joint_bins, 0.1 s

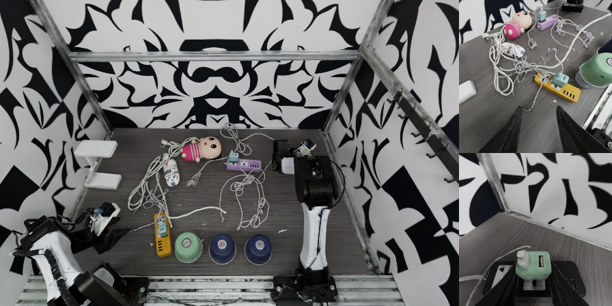R joints 5 128 76 4 58 42, 501 -413 65, 42 -82 -39, -89 -46 1, 40. L joints 50 50 34 -75 52 95, 166 295 148, 59 -52 -62, -68 -73 -3, 53. Camera -124 -55 883, 63 -1 -78, -1 -100 1

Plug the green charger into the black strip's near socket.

128 128 128 128 128 128 71 128 126 130 127 127 125 153
